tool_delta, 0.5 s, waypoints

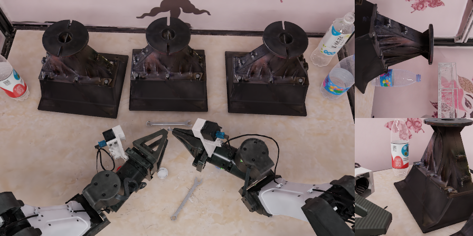R 15 690 292, -88 0 47, 47 0 88, 4. L -24 698 281, 61 1 79, 0 -100 1, 44. Camera 873, 2 90 43, 100 -2 0

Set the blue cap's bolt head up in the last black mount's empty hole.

R500500500499500500496 L505508521497507500494
